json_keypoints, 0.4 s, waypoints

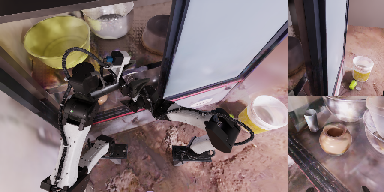R 233 142 182, 39 83 -40, 90 -43 -3, 48. L 180 62 480, 53 -85 -3, -85 -53 3, 91. Camera -163 46 909, 50 0 -87, 3 -100 2
{"right": {"points": [187.1, 41.6, 229.8, 202.8, 156.3, 183.2, 264.1, 126.8, 181.1]}, "left": {"points": [115.9, 164.1, 483.5, 132.4, 32.9, 481.5, 226.7, 92.0, 478.2]}}

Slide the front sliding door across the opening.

{"right": {"points": [176.7, -89.1, 246.4, 206.1, 25.6, 214.6, 250.4, 2.6, 212.0]}, "left": {"points": [116.0, 164.1, 483.7, 132.0, 32.6, 481.6, 227.2, 92.3, 478.4]}}
